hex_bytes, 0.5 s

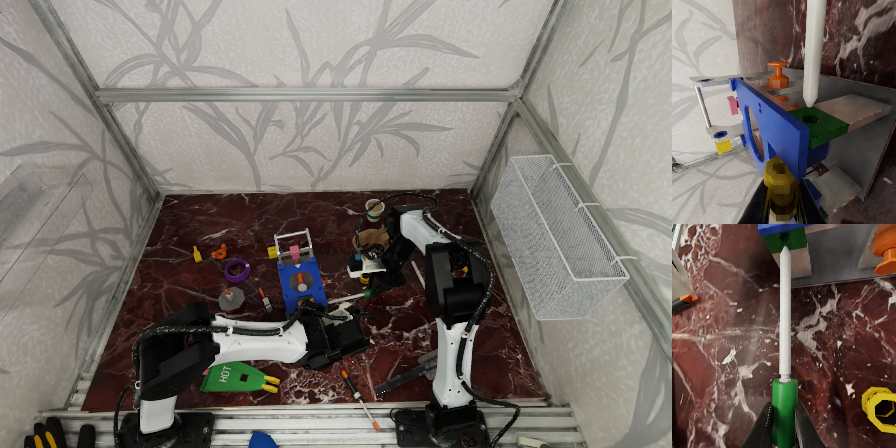R 98 816 434, -43 84 -34, -24 26 94, 16. L -74 797 379, -22 51 83, 11 86 -50, 19. Camera 892, 0 78 63, 100 0 0

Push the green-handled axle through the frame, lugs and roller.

80080080080480A80BFFF7FE884840800800800FF8
